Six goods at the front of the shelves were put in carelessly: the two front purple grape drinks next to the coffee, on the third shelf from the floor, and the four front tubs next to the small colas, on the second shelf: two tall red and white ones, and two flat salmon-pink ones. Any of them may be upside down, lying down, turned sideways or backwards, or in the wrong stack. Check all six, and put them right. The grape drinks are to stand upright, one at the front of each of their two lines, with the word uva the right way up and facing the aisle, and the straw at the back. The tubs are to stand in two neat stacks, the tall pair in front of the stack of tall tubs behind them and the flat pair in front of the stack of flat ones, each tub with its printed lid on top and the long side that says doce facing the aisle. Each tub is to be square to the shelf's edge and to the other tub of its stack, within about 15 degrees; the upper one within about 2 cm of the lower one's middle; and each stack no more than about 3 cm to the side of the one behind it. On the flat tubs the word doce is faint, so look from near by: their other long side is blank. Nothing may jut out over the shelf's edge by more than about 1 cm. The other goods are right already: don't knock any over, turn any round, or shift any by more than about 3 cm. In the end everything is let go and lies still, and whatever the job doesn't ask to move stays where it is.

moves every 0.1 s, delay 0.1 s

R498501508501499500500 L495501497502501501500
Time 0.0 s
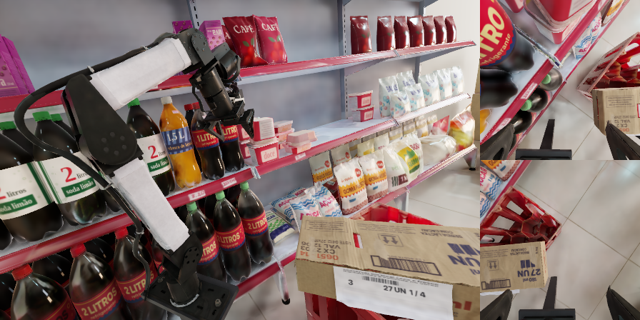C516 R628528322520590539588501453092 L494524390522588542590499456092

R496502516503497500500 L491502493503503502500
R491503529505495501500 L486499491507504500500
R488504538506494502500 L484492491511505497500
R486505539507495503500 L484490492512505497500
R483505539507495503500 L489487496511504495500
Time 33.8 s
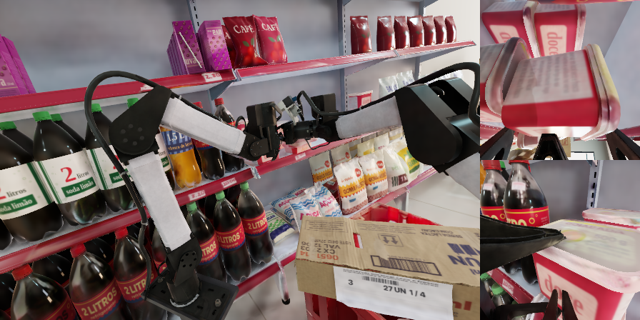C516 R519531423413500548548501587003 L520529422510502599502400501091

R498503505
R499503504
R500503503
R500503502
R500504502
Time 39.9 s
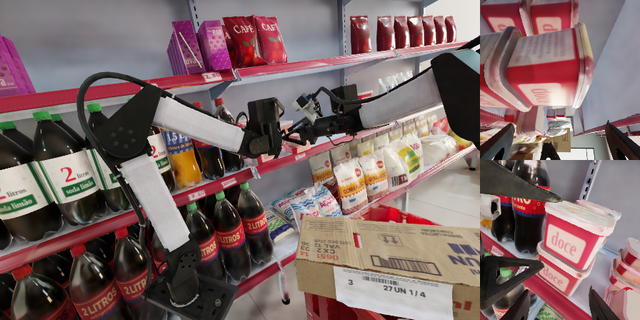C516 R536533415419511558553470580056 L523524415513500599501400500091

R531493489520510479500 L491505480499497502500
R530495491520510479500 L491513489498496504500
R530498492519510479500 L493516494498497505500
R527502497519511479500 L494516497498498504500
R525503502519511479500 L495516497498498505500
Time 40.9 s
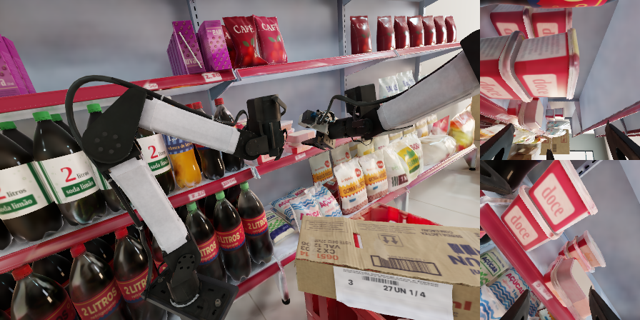C516 R550536417440514579535416541056 L521525410510501599502400501091

R524513508517511479500
R524517509515511479500
R524522510513512479500
R524528512512512480500
R524535513511512480500
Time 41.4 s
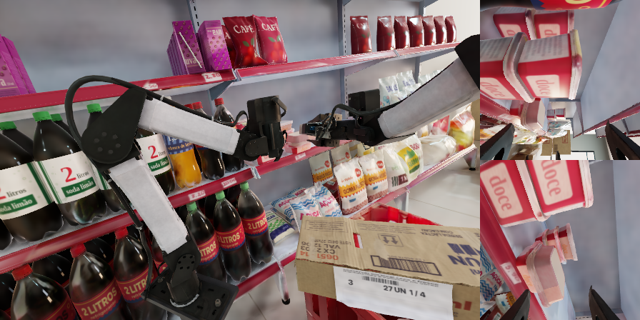C516 R556534420451503587516402512056 L520525410510501599502400501091

R519536515506510483500
R515532515502508487500
R511523514501507491500
R509513513502505494500
R507504510503504496500
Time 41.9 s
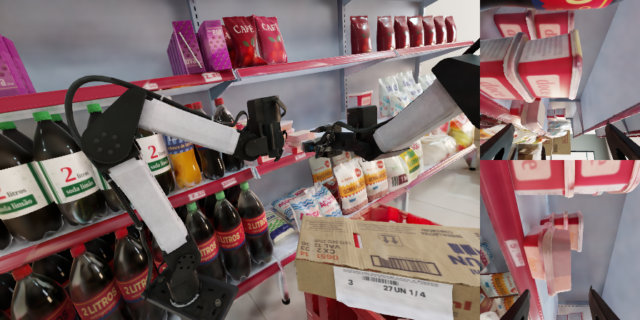C516 R559544425459505591501400505056 L520525410510501599502400501091

R505499510502503498500
R503499510
R502501512
R502505510
R503508508
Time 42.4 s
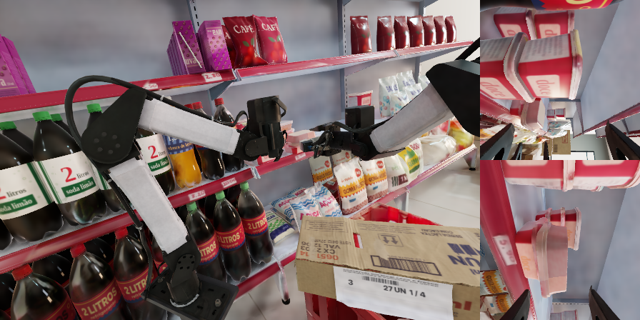C516 R560542428460502592499400502056 L520525410510501599502400501091

R503508505
R503506504
R503505504
R503505504
R503505503
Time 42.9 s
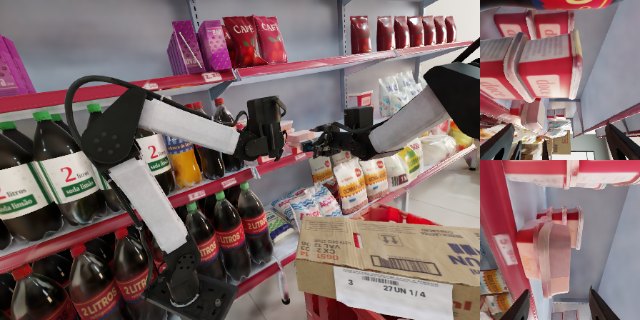C516 R560543429461503592499400503056 L520525410510501599502400501091

R502504502
R501502501
hold
hold
hold
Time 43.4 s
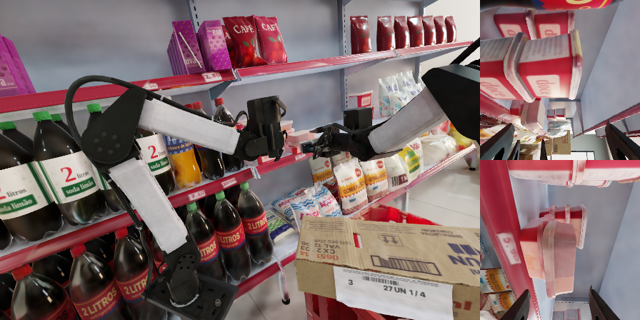C516 R560544429462503592499400503056 L520525410510501599502400501091

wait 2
R499500502
R499500505
R498500511
R496502515
R496502517
R495502515
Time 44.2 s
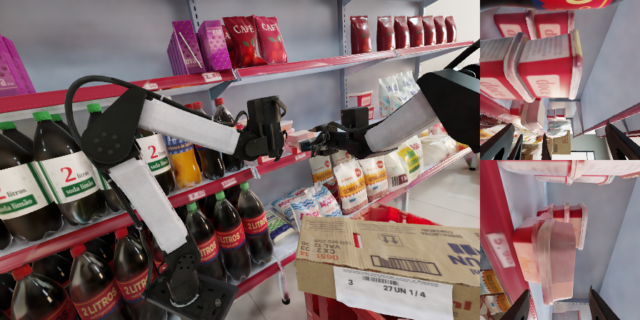C516 R560544434462504592499400504056 L520525410510501599502400501091

R494501511
R493500509
R493500508
R493501508
R494502508
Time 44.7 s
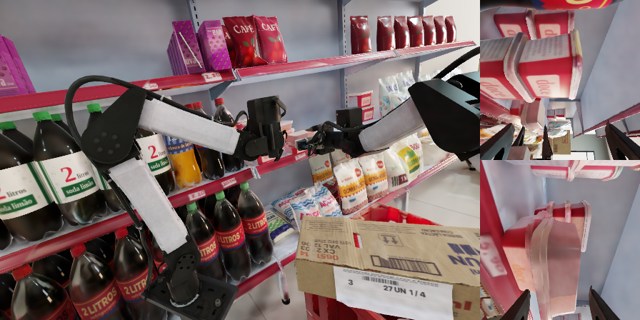C516 R559544439462503593499400503056 L520525410510501599502400501091

R495502505
R494502505
R494501505
R494501504
R494502501
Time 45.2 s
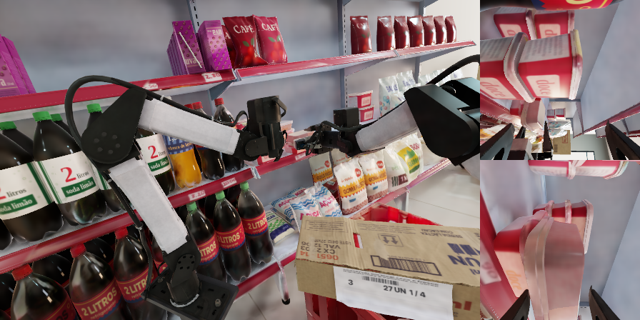C516 R559544441462503593499400503056 L520525410510501599502400501091

R495502500
R495502500
R496502500
R495502500
R496503500
R497502500
hold
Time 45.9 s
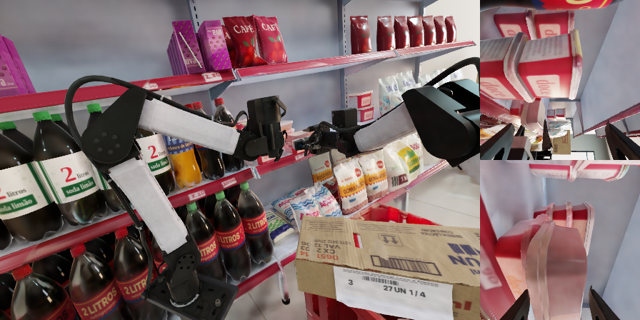C516 R558545441462504592499400504056 L520525410510501599502400501091

hold
hold
hold
R501499500500500500460
R501499500500500500460
R501501500500500500473
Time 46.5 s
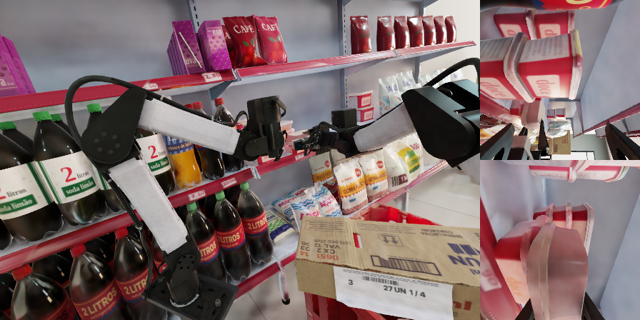C516 R558544441462503592499400503035 L520525410510501599502400501091

R501502499500500500476
R501501499500500500476
R501501499500500500476
R500502499
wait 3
R501502499
R500502499
R500502500
hold
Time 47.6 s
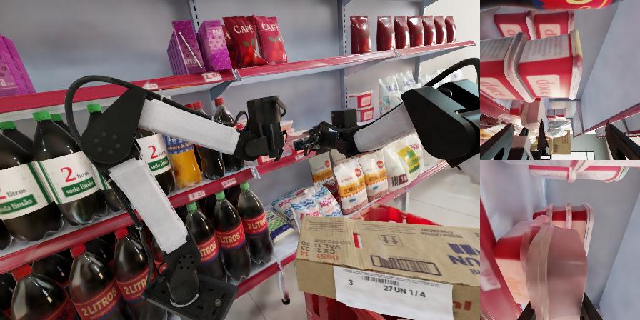C516 R558544441462503592499400503035 L520525410510501599502400501091

hold
R501497499
R501492498
R502481496
R502471494
R502466493
R501462493
R500464495503500501490
R500464496504500501490
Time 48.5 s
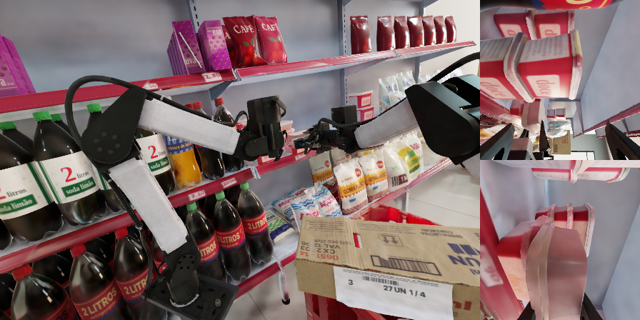C516 R558544440462507592498400507035 L520525410510501599502400501091

R500464496504500501490
R500465496505500501490
R501464496505500501490
R501465496505500501490
R500466497505500501490
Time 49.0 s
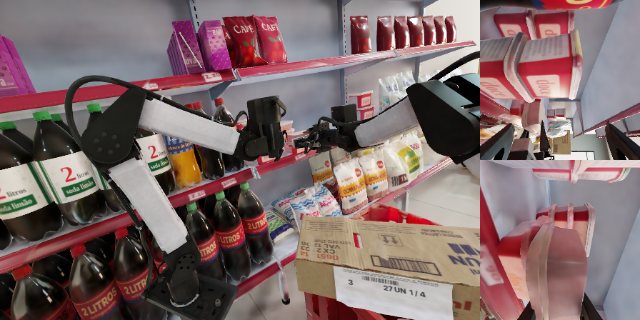C516 R558543440462509592498400509035 L520525410510501599502400501091

R500467497506500501490
R501469497506500501490
R501470497506500501490
R500472498506500501490
R500478498505500501490
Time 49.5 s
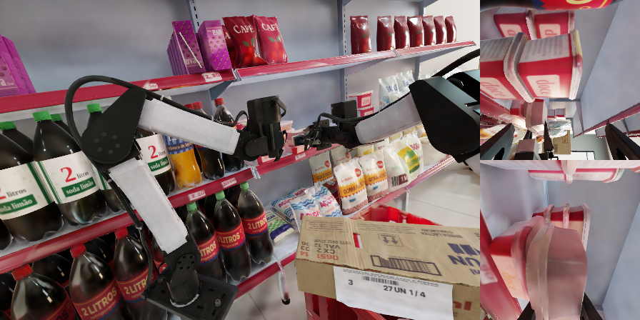C516 R558539440462507592498400507035 L520525410510501599502400501091

R500488499
hold
R500505501
R500506501
R500507501
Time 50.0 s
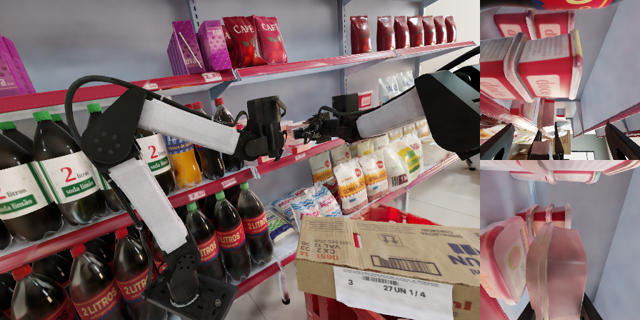C516 R558534439462503592499400503035 L520525410510501599502400501091

R500507501
R500508501
R500508501
R500507501
R500507501
R500507501
R500507501
R500507501
R500507501 L499500495501502502500
R500507501 L499501490501504504500
R499507501 L496502480502510508500
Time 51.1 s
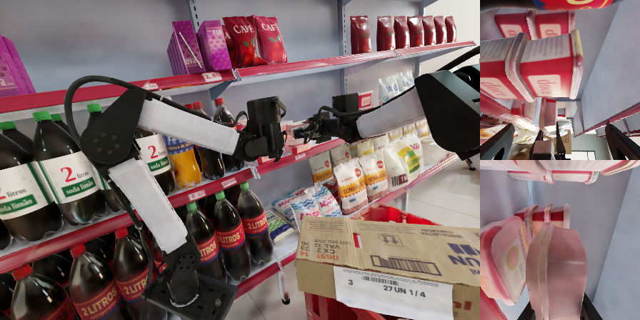C516 R558534439462503592499400503035 L520526408511502599504400501091

R500506501 L494501474503514511500
R503504495 L489503475505518512500
R506502489 L486506480506521513500
R508496476497499501490 L488511485507522513500
R511480464498498502490 L492511488509522513500
